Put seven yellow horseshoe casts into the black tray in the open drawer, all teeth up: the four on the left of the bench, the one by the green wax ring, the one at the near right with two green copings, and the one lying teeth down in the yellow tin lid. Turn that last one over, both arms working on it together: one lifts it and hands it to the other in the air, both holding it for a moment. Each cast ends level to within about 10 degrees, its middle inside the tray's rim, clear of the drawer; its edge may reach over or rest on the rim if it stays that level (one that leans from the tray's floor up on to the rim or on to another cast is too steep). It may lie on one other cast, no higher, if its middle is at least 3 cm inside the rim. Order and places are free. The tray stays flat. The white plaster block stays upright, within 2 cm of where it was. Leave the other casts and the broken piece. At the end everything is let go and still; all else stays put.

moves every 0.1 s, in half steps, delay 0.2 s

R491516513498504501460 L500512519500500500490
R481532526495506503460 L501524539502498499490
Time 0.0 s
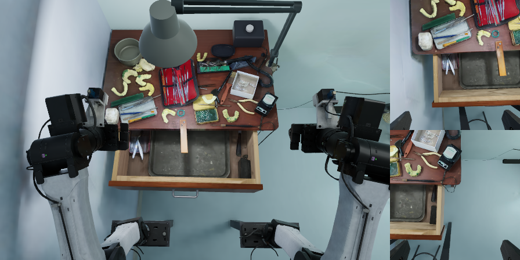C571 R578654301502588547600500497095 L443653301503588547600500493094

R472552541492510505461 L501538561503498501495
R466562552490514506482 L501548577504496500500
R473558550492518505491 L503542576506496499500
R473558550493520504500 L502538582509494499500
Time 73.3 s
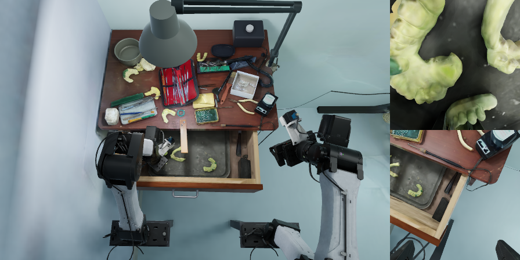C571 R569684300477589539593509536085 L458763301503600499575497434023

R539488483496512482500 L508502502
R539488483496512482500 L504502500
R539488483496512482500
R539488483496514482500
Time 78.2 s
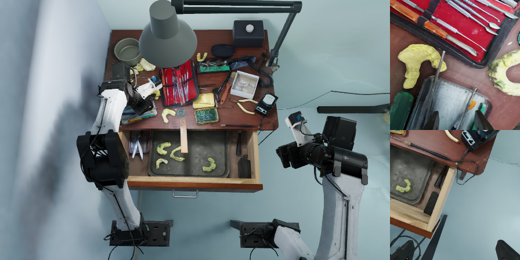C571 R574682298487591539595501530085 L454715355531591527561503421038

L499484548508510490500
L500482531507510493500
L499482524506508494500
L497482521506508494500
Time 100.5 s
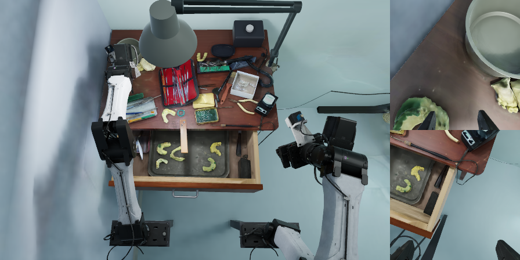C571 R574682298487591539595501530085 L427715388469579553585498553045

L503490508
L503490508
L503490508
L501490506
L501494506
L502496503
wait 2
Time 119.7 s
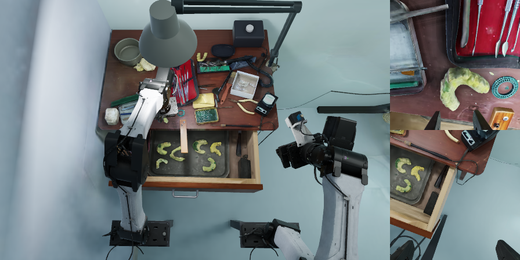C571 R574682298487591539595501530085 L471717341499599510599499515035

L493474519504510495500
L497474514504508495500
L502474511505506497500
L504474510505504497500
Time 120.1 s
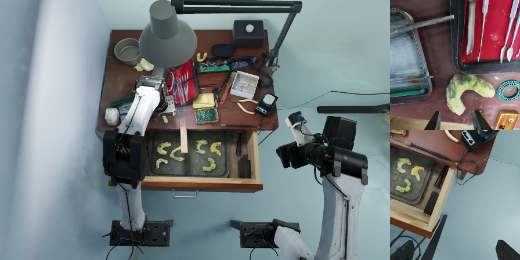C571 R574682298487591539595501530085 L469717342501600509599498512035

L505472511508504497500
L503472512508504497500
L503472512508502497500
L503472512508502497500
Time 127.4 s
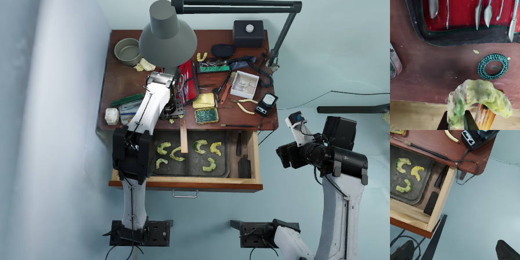C571 R574682298487591539595501530085 L479716335501600495600500502016

L540474458502562503490
L540474466504562502490
L539478468504562502490
L539480468506560501490
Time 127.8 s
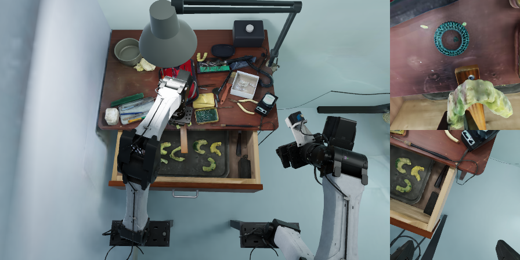C571 R574682298487591539595501530085 L486716328497600491597501474016

L541486472506560501490
L541488474507560500490
L541492479507560500490
L539496480507562500490
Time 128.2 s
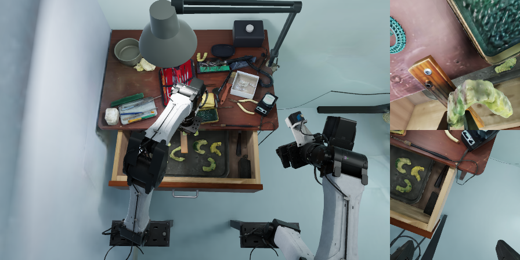C571 R574682298487591539595501530085 L493719321493599490586501449016

L536502482507562500490
L534508483506562499490
L530514484504560500490
L528520485504560500490
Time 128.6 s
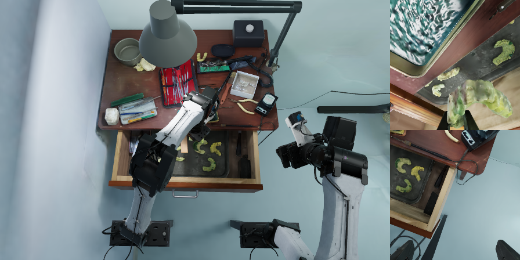C571 R574682298487591539595501530085 L499723316489599491568501427016

L524526485503560501490
L518534484501562502490
L515540486501562502490
L512548485501562502490
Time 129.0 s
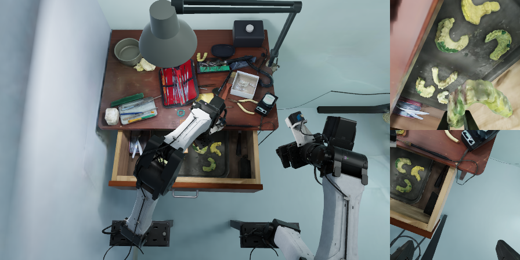C571 R574682298487591539595501530085 L502728313486599493545500411016

L509554485499562503490
L509556485498562504490
L506558487498562504490
L506560487498562504490
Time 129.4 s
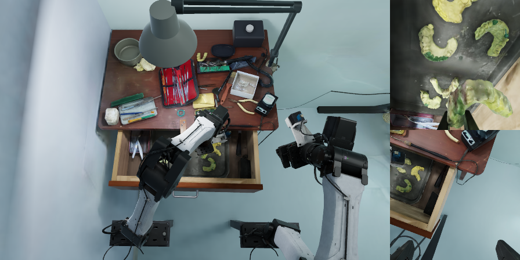C571 R574682298487591539595501530085 L503736309482598495519499402016

L501558487498562504490
L500558488498562504490
L492552491498560501490
L487548491497560499490
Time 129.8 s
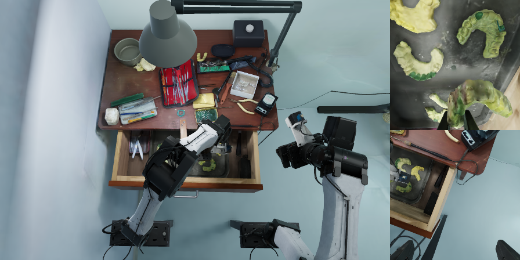C571 R574682298487591539595501530085 L502746305478598497492496400016

L484542493497556499490
L485538498497550499490
L491526501499536498490
L492524503499528498490
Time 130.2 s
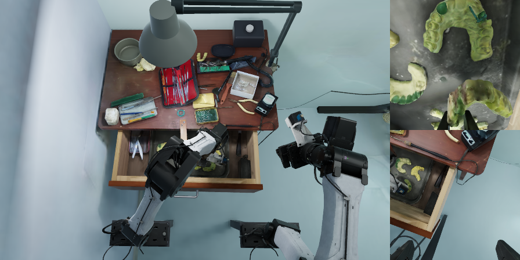C571 R574682298487591539595501530085 L499753303477597500468493406016

L492522503501522497490
L488524500499518498490
L486524497498516501490
L487518499498512501490
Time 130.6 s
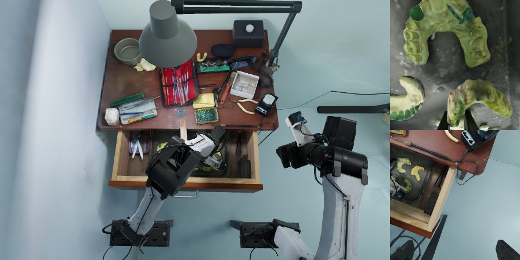C571 R574682298487591539595501530085 L498757303479598502458493410016

L490516499500510500490
L490516499500506500490
L490518499
L489516497
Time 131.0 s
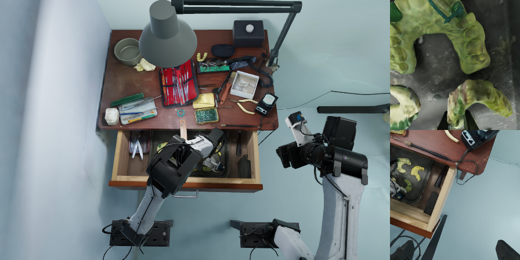C571 R574682298487591539595501530085 L498759303479598503454493411016

L491510496
L491504496
L492502498
L491502496
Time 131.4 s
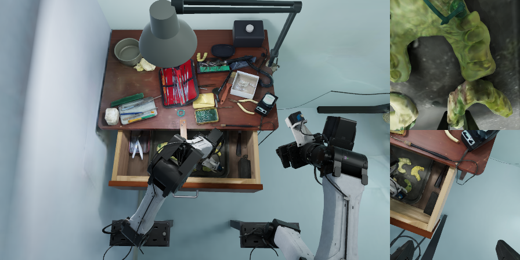C571 R574682298487591539595501530085 L497761303479598503454493411016

L491502496
L491500494
L491500494
L491502494
L492500495
L492500495
L492500495
L491500494
L492500495
L492500495
L493500497
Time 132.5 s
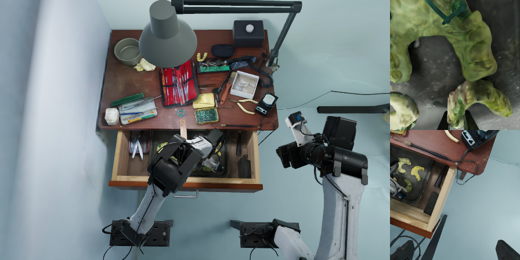C571 R574682298487591539595501530085 L497761303479598503454493411016

L493500497
L493500497
L493500497
L493500497
L494498499
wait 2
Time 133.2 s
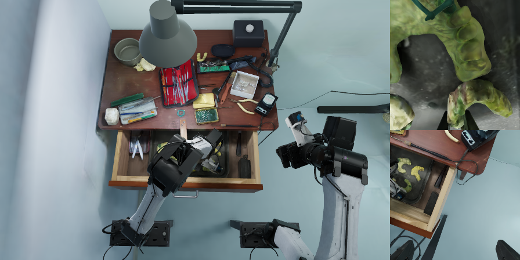C571 R574682298487591539595501530085 L496762302478598503453492412016

hold
hold
L499502498500500500523
L498506497498500501523
L498506497498500501519
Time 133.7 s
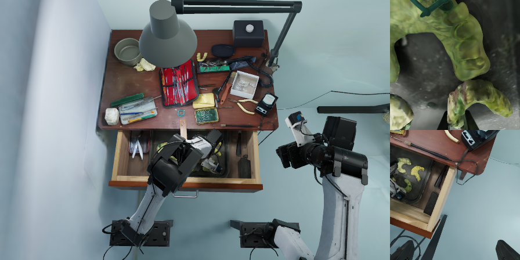C571 R574682298487591539595501530085 L496762302478598503453492412019

L499504498
L510486508502500496500
L522466519506500494500
L537444522507494493490
L553422524509488492490
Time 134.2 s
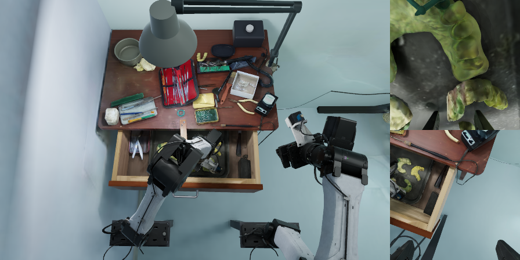C571 R574682298487591539595501530085 L496762302478598502453492412037

L557402519511476491494
L553392502509464492500
L526384481504456491500
L502380470501450490500
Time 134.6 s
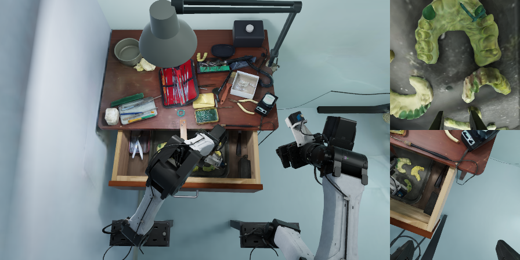C571 R574682298487591539595501530085 L502752306480598505459497409028

L489376467500446486500
L485376465499446484500
L479384466498446482540
L478390469498448482540
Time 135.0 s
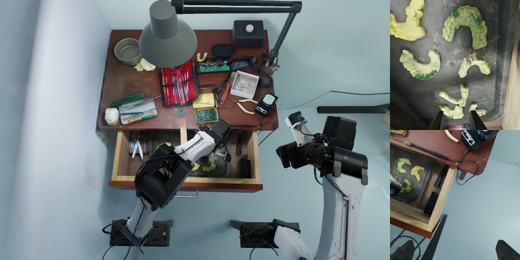C571 R574682298487591539595501530085 L502735303485599505480502402028

L481402470499452484538
L484410470501456483517
L486426474500462486509
L488436477500466486500
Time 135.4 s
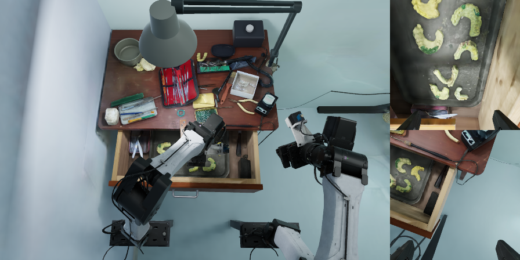C571 R574682298487591539595501530085 L498719301491599505502505400083

L494456483498476489500
L500472486497484492500
L505482490499490494500
L507484493500492493500
